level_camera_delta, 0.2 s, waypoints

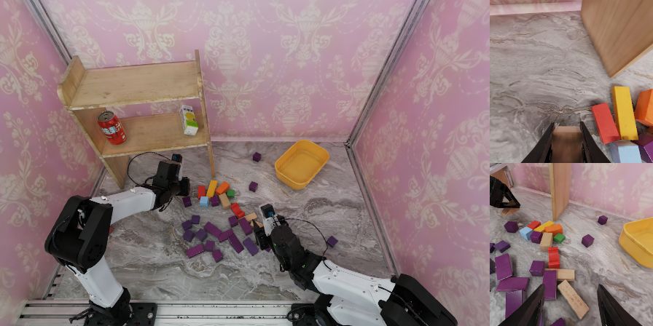R 62 759 385, -36 36 86, 91 -7 41, 59. L -239 807 566, 9 71 70, 99 -2 -11, 29. Camera 886, 0 77 64, 100 0 0

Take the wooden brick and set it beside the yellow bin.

R478489489506497503499 L516479460489491498494
